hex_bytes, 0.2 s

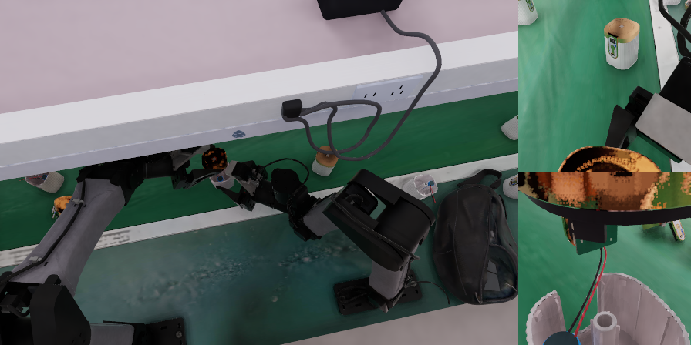R -81 730 264, -88 21 42, 42 -7 91, 58. L -102 630 270, 86 43 27, 26 7 -96, 55. Camera 804, 0 93 35, 100 0 0

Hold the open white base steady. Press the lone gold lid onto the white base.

80080080080080080084A7F08018057FC7F97F785F
